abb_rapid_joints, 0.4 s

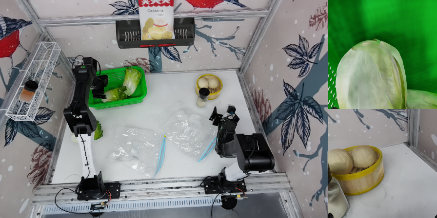R joints -2 89 11 69 14 8, 360 -352 112, 96 -25 -16, -27 -96 -10, 93. L joints 3 141 143 -77 9 -83, 534 313 113, 26 -13 -96, 96 -6 27, 89. Camera -141 -18 969, 53 -1 -85, -4 -100 -2
T_ROB_R: MoveAbsJ [-1.7,88.7,11.2,69.0,13.5,7.6], vmax, fine, tool0;
T_ROB_R: g_MoveTo 92.6;
T_ROB_L: MoveAbsJ [3.1,140.8,143.4,-76.9,9.2,-83.4], vmax, fine, tool0;
T_ROB_L: g_MoveTo 88.8;

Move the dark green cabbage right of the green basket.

T_ROB_L: MoveAbsJ [2.5,145.0,142.4,-74.5,10.1,-83.2], vmax, fine, tool0;
T_ROB_L: g_MoveTo 87.7;
